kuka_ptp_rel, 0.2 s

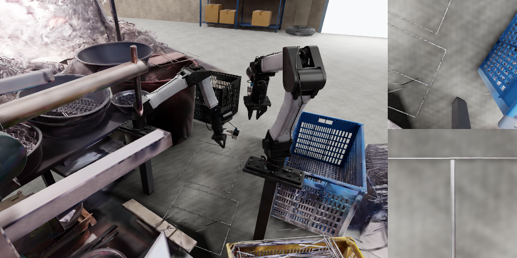R joints 146 157 88 -9 15 49, -354 -21 190, -2 33 -94, 99 10 2, 3. L joints -143 74 53 -58 1 7, -197 164 507, -16 -10 -98, -50 87 -1, 31. Camera 744 374 1013, -75 -40 -52, -47 88 0

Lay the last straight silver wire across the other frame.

R: PTP_REL {A1 -0.30, A2 5.18, A3 3.29, A4 2.22, A5 0.11, A6 -0.48}
R: GRIP(0.0)
L: GRIP(31.3)
